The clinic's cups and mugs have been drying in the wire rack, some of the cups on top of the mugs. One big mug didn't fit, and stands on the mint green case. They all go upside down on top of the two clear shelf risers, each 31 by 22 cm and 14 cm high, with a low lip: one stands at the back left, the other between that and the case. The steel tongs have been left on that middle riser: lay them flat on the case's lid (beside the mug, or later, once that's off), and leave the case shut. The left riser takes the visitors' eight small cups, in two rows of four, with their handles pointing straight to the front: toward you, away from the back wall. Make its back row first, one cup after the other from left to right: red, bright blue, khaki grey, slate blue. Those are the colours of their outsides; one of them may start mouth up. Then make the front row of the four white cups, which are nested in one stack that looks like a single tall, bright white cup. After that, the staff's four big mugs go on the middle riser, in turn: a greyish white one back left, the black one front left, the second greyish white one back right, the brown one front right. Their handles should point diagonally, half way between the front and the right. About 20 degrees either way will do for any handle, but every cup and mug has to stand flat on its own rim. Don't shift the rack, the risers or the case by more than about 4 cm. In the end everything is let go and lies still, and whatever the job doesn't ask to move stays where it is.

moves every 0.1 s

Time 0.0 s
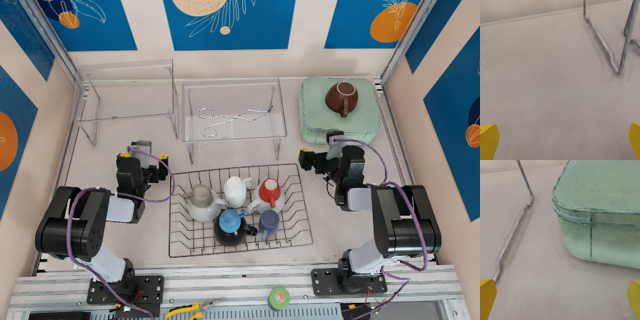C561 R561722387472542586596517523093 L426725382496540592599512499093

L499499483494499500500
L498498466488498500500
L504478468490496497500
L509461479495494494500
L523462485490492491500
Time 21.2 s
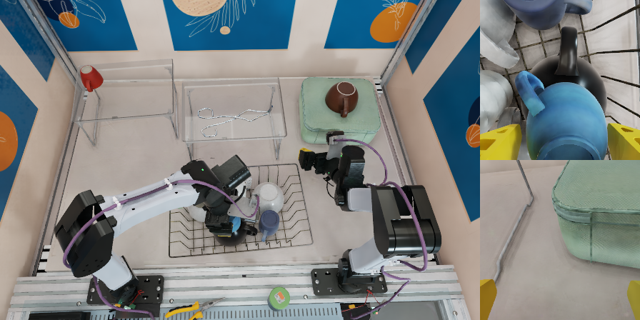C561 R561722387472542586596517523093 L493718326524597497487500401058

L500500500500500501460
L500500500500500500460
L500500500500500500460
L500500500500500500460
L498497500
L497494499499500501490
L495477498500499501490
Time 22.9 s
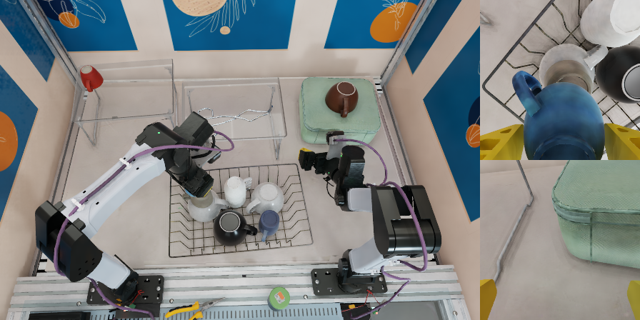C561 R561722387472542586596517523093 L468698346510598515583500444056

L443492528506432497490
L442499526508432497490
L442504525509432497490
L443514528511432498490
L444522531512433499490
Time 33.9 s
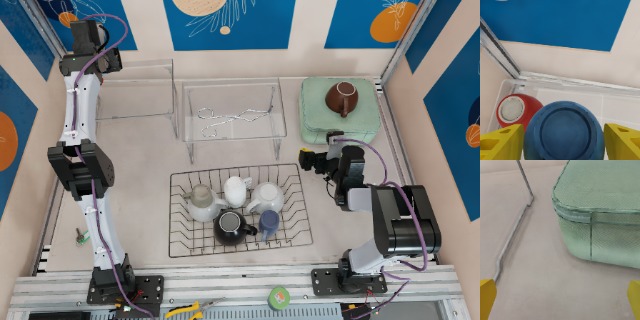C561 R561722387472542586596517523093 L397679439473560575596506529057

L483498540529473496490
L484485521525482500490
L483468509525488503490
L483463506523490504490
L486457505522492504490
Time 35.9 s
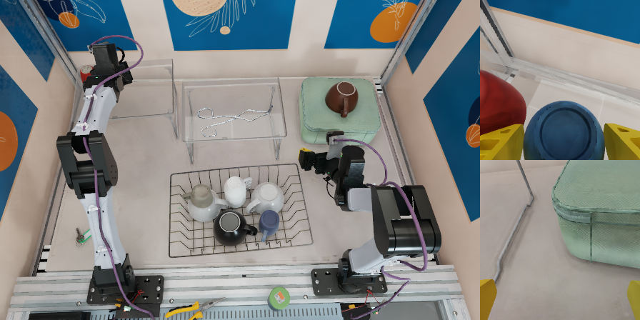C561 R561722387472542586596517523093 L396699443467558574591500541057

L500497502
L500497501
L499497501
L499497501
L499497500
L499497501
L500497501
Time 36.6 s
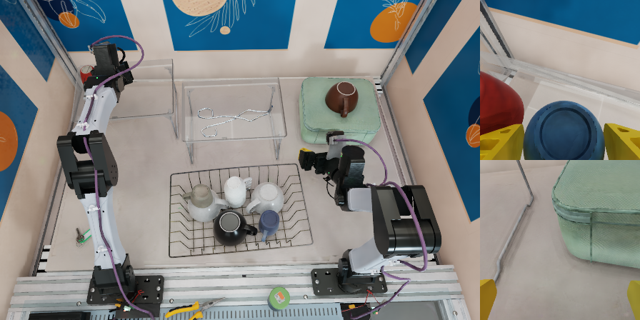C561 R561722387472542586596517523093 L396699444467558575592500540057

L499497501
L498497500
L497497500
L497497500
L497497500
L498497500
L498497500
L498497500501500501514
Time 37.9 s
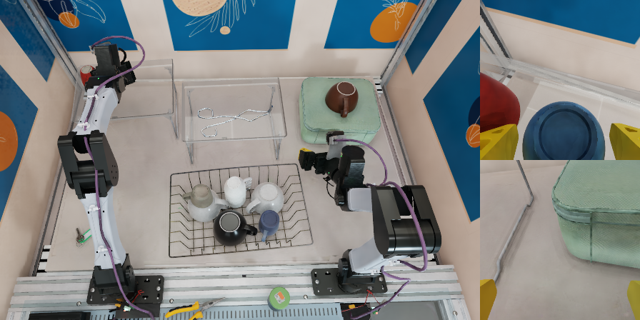C561 R561722387472542586596517523093 L397699444467557575592500540066

L512455469500501501500
L515452459499502501500
L533459451496516502500
L548471449492529503500
L559487439489540504500
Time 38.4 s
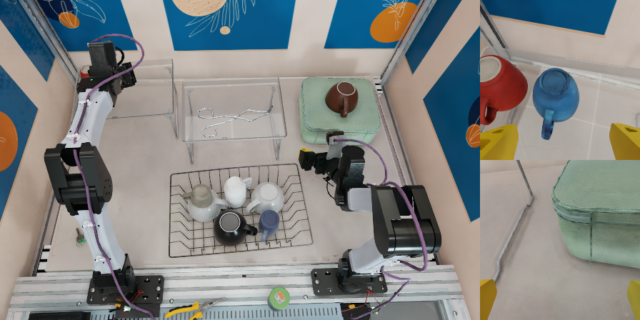C561 R561722387472542586596517523093 L406687429477560577596502527066

L564497432488545503500
L565504424490546502505
L563503421492546501505
L560504419495545500507
L558504418497544499505
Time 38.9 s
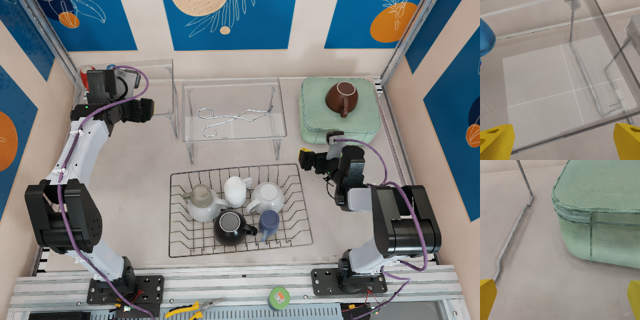C561 R561722387472542586596517523093 L427690401515569571597503477072

L555508416499543497507
L554511414500542496505
L551513412501541494507
L550514411502541493505
L547515411503540491507
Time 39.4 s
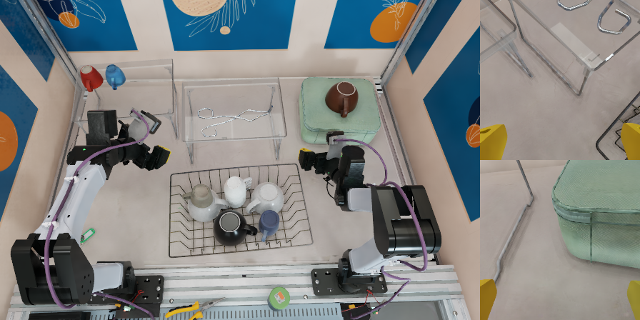C561 R561722387472542586596517523093 L444696370547567557577499436083

L545516411504539489505
L541518413505537488500
L538519416506535487500
L530514438508526490500
L523510458509518492500
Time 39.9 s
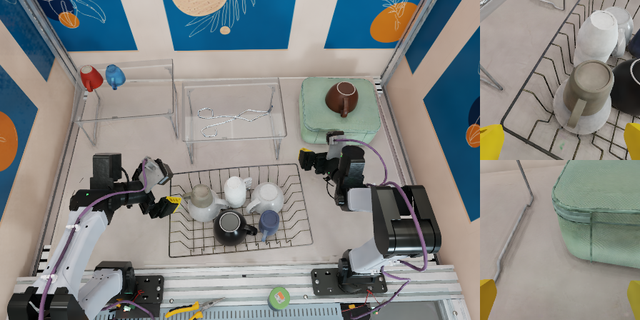C561 R561722387472542586596517523093 L456705343571558540550499413086

L521510480504510496500
L522513493501505498500
L517509498499503499500
L507507501
L501503502
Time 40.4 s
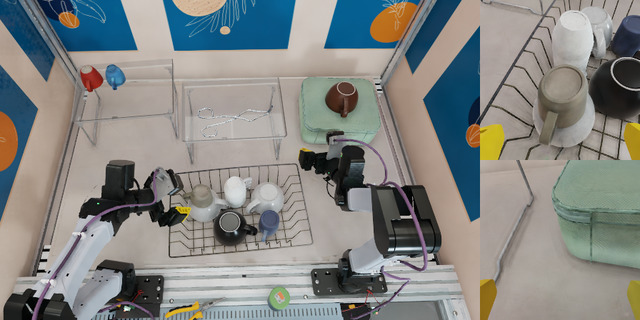C561 R561722387472542586596517523093 L462708340575556536543501410086

L500503499
L500503498
L500503497
L500503497
L500503497
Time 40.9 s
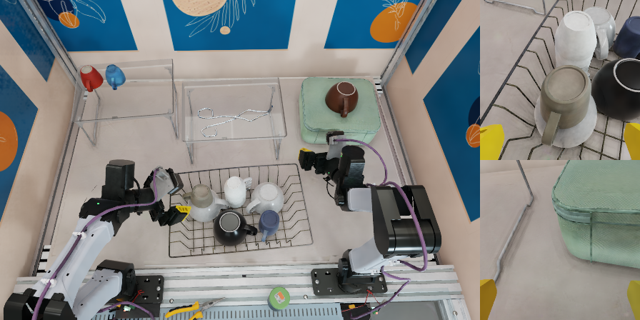C561 R561722387472542586596517523093 L462708340574556537544500410086

L500502497
L500502498
L501501498
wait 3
L505504504501500499500
L510508509502499499500
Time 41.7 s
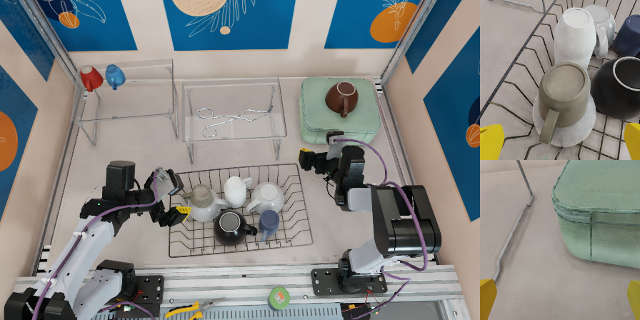C561 R561722387472542586596517523093 L463709340575556536544499410086

L512509511
L511506512503499500500
L509501513505499500500
L509501513505499500500
L509503512504499500500
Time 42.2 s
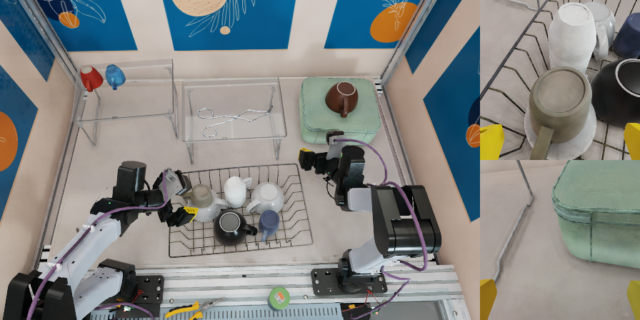C561 R561722387472542586596517523093 L467713341576556534543497410086

L509503511504499500500
L509502512504499500500
L509501512505499500500
L508502512504498500500
L508502511504498500500
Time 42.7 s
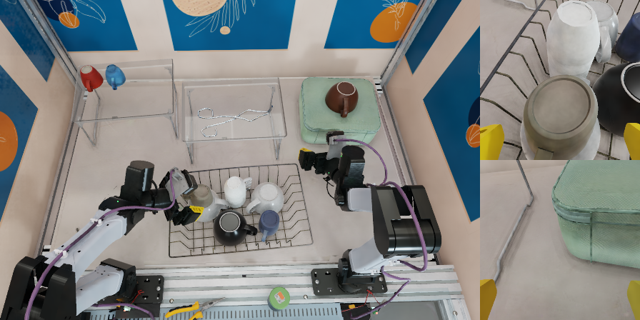C561 R561722387472542586596517523093 L471716343576556533542497409086

L509501511504498500500
L509500511504499500500
L509501510503499501500
L508502508502500501500
L506500507503500501500
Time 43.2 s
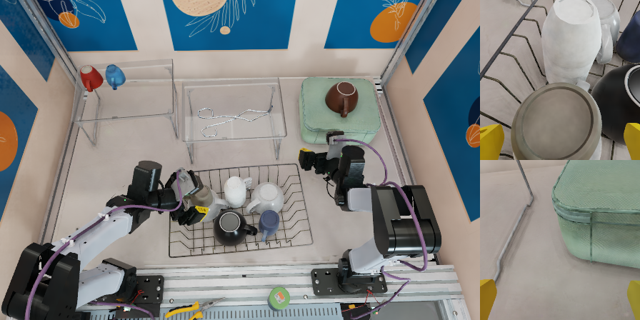C561 R561722387472542586596517523093 L474719343576557531541496409086

L504496508504499500500
L503494509505499500500
L502494508504499500500
L502495508504499500500
L502495507504499500500
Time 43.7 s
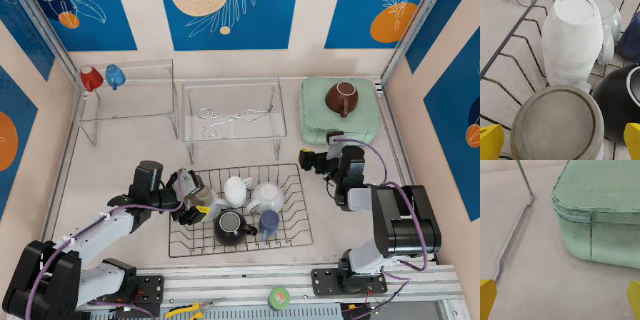C561 R561722387472542586596517523093 L474719344576557532541497409086

L502495507504499500500
L501495505
L500496504
L500497503
L501497502
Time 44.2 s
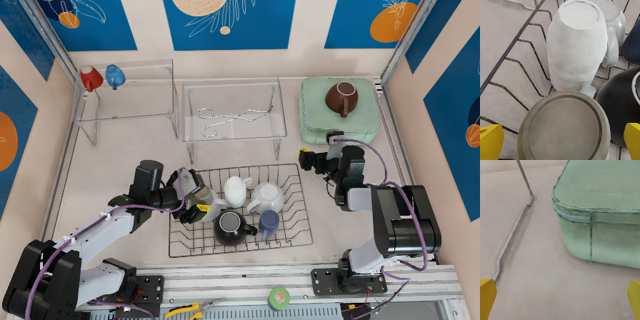C561 R561722387472542586596517523093 L474718345575556534542499409086

L501497502
L500498501
L501498501
L501498501
L501498501
L501498501
L500498501
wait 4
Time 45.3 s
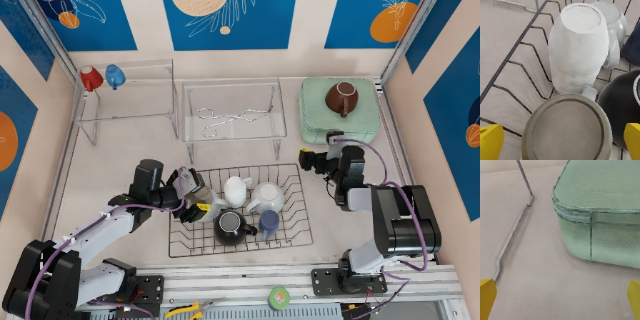C561 R561722387472542586596517523093 L474718345575556535542500409086

L500500499499500500460
L500500499499500500460
L500500499499500500460
L500501499499500500460
L500500499499500500460
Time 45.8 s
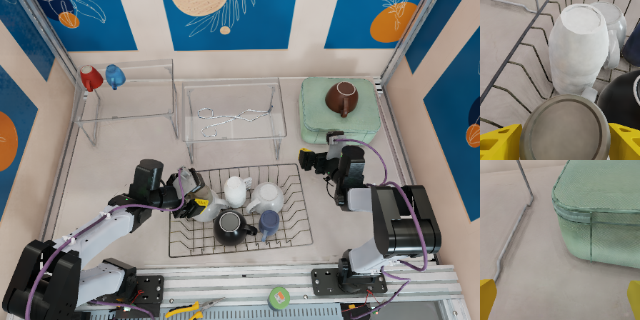C561 R561722387472542586596517523093 L474718346575556535542500409058

L500501499499500500460
L500497499
L501494499500501500490
L500480499
L500466499500500500490
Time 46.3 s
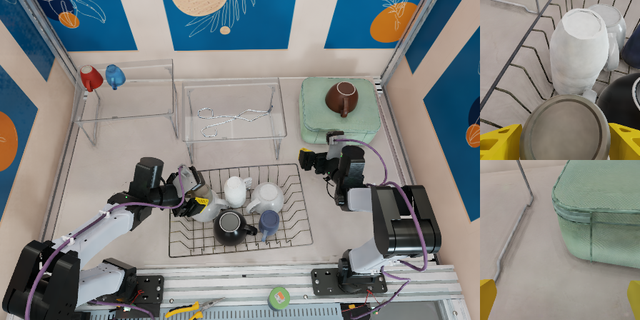C561 R561722387472542586596517523093 L475715346575557534542499409058

L495452509500494500490
L490445518499488500490
L484450533495481503490
L479457545492476505490
L474462558492471505490
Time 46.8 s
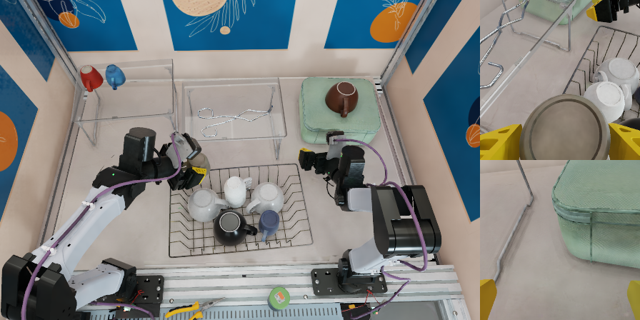C561 R561722387472542586596517523093 L473690359569554547556501417058

L471468564492469505490
L467472567492467505490
L464472570494466504490
L460476572495465504490
L457482572496464503490
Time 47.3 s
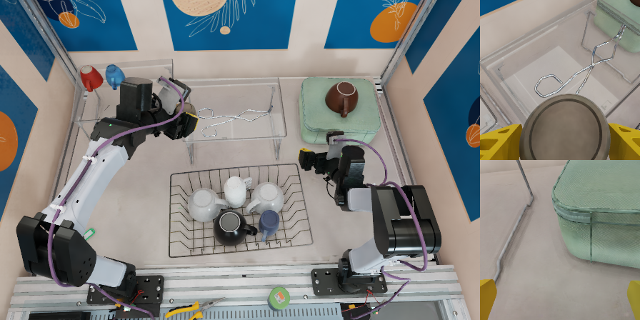C561 R561722387472542586596517523093 L463674388546559567583500444058

L453489572496464503490
L450493572497463502490
L445498571498462502490
L441502569500461502490
L437508566500461502490
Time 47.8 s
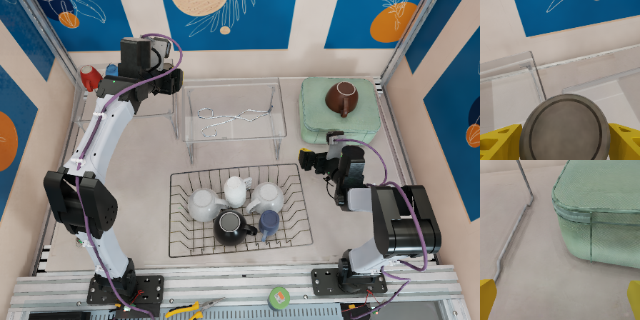C561 R561722387472542586596517523093 L447670418515560579598499482058

L434512563501460502490
L430517558502460502490
L427520552503459502490
L429520543505461501490
L432519538507464501490
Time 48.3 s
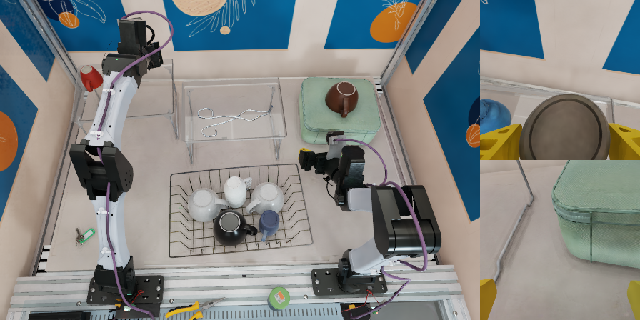C561 R561722387472542586596517523093 L425675441479555581597498526058

L446525528507472501490
L459529523506479501490
L477513511509488501490
L490494505513493501490
L494498500510496502490
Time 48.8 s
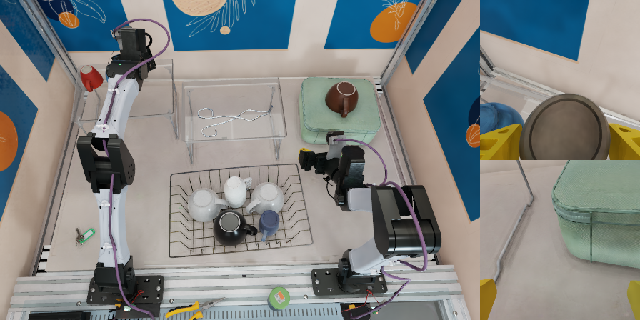C561 R561722387472542586596517523093 L415690447466555576591498542058

L494487497510496502490
L493473498512496502490
L493472498512496502490
L496499498503498502490
L499527497495500501490
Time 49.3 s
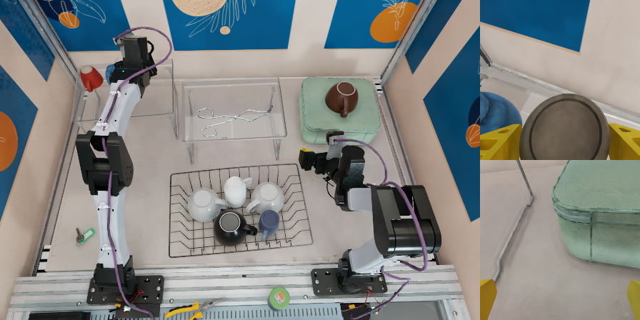C561 R561722387472542586596517523093 L415693447466554577591497542058

L499524497494500501490
L498522498495500501490
L498520498496500502490
L498519498496500502490
L498519498496500502490
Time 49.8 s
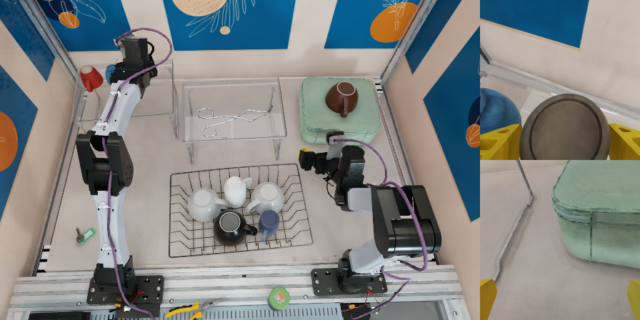C561 R561722387472542586596517523093 L416694446467555577591498541058

L498518499496500502490
L498515499497500501490
L498511500
L499508501
L500504502
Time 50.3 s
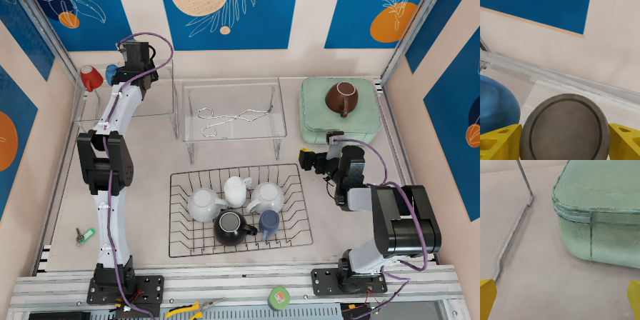C561 R561722387472542586596517523093 L416699446466558574591499541058

L500500502
L499498502
L499498501
L500498501
hold
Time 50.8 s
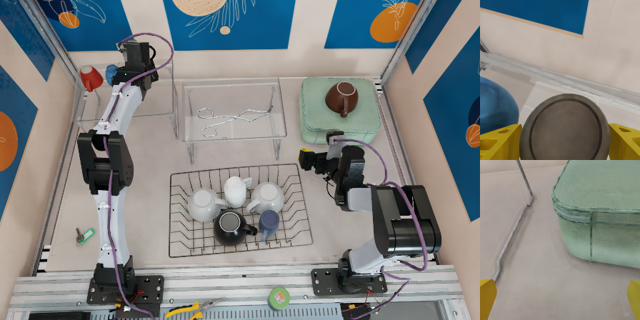C561 R561722387472542586596517523093 L416699446467557575591500541058

hold
hold
hold
L499501500500499501514
L499503499500498501508
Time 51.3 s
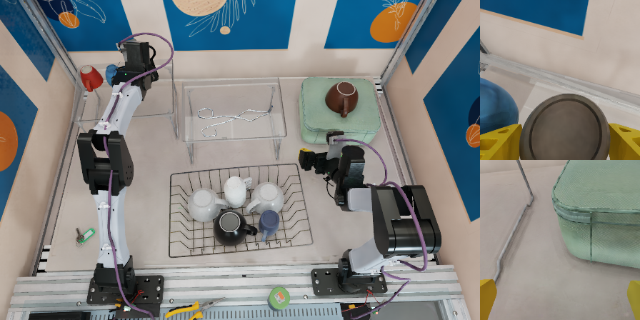C561 R561722387472542586596517523093 L416698446467557575591499541063

L498502499500498501507
L497503497
L499486492
L502469488
L505456483500498500500
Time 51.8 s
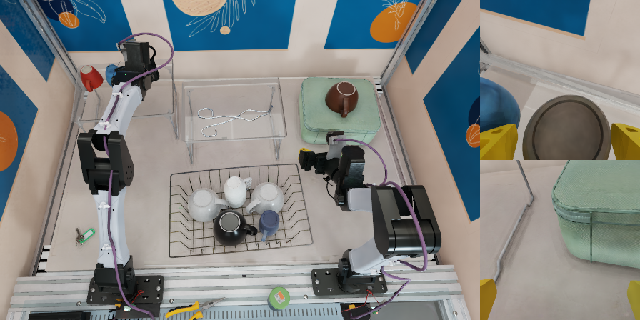C561 R561722387472542586596517523093 L415697446466557575591500542067

L509443480
L516457472499500499500
L521469464497500498500
L538476460495504495500
L553481461493507492500
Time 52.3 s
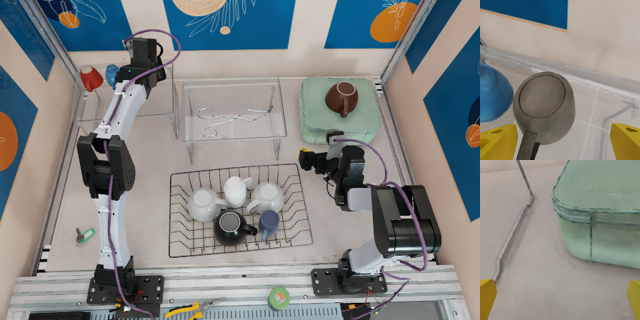C561 R561722387472542586596517523093 L425692440470560574593501538067

L568485460491510491500
L576491455489512491500
L578488449488513491500
L576483445488512490500
L571479440488512491500
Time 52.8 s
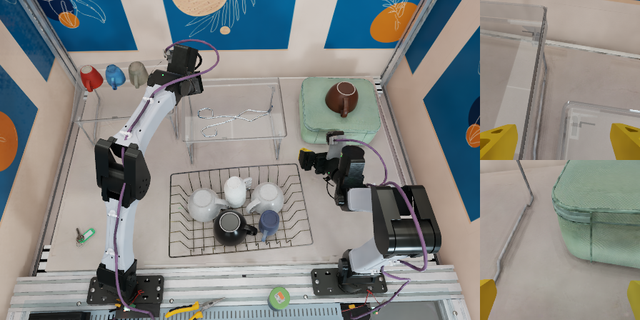C561 R561722387472542586596517523093 L458696427488572568598498520066

L567476437488511491500
L564473433489511491500
L561470430489511492500
L556471424488510493500
L552475420486510494500
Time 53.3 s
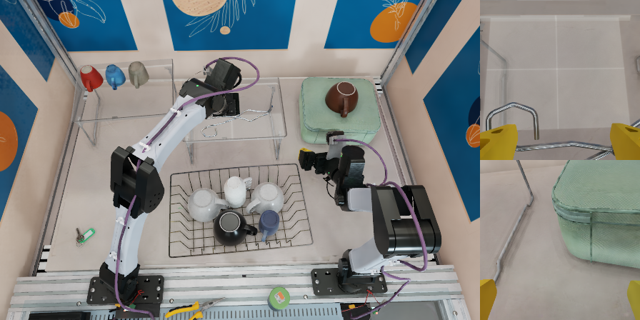C561 R561722387472542586596517523093 L487697406504582557600494502066

L545479416485510496500
L540481413484509497500
L532485409482509499505
L526489405481508501505
L518492402480508504505
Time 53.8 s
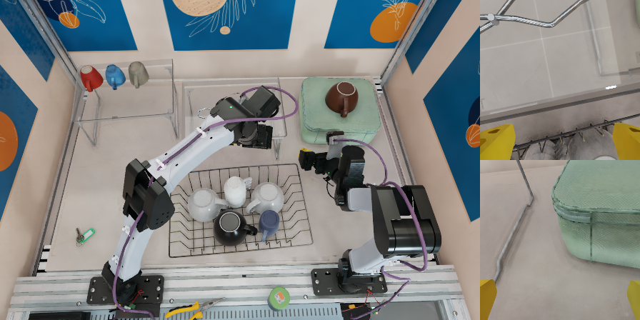C561 R561722387472542586596517523093 L509699376513591540599493486071

L511496400480508506500
L504499399480508508500
L499500400480507509500
L495503406482506510500
L493506411484506510500
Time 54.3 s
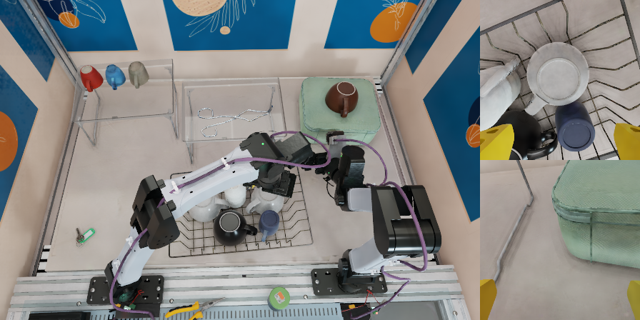C561 R561722387472542586596517523093 L521705342510598520595496470072

L494513431488504508500
L498517451492503505500
L494519475495500503500
L492521491497499502500
L490511498498498501500
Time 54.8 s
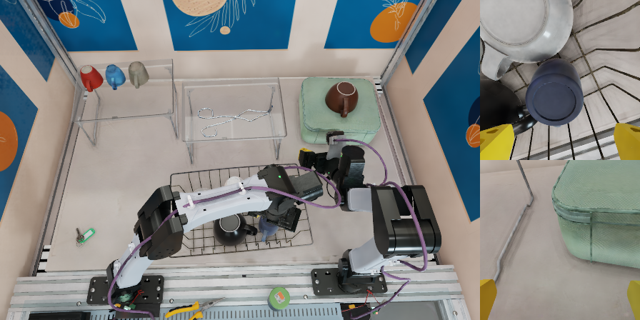C561 R561722387472542586596517523093 L523717327504599512593500463072

L491499498
L491491499
L489490498498498501500
L486490497498498502500
L486490496497498503500
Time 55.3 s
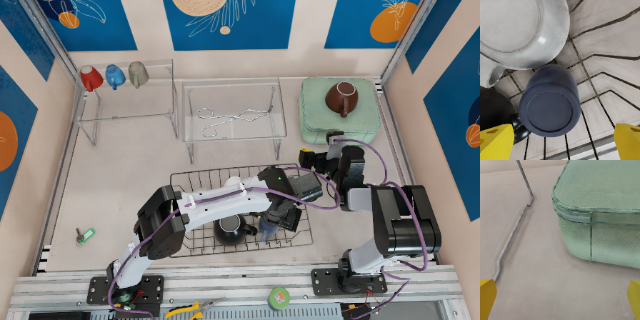C561 R561722387472542586596517523093 L524719327506599513593499464072

L487490496498498502500
L488490495498498502500
L490491495
L493494496
L495499498
